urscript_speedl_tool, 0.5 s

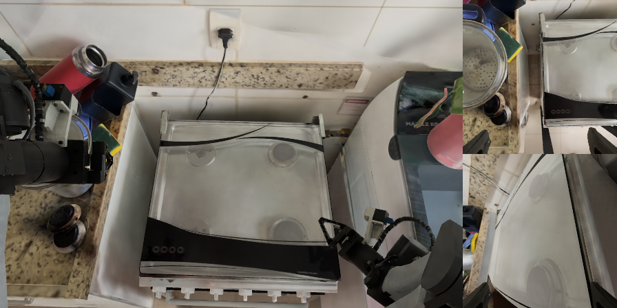R 243 790 219, -50 40 77, 58 81 -5, 93. L -265 478 251, 3 88 48, 100 -2 -4, 93. Camera 779, -1 88 48, 100 1 0

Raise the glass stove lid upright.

speedl(in_tool([0.045, -0.046, -0.025, 0.11, 0.06, 0.30]), a=5) # right
rq_move(0) # right
speedl(in_tool([0.000, 0.000, 0.000, 0.00, 0.00, 0.00]), a=5) # left
rq_move(0) # left
